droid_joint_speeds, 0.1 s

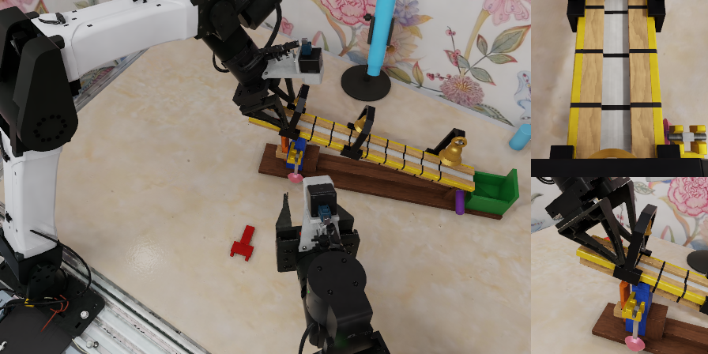R joints 51 75 26 41 12 1, 277 -20 193, 77 62 -13, 63 -78 1, 52. L joints -14 116 106 -58 29 51, 435 109 159, 19 -55 -82, -94 -33 0, 59. Camera -7 -140 714, 46 30 -83, 54 -84 -1

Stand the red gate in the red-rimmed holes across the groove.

[0.00, 0.00, 0.00, 0.00, 0.00, 0.00, 0.43, 0.00, 0.00, 0.00, -0.01, 0.00, 0.00, 0.36]
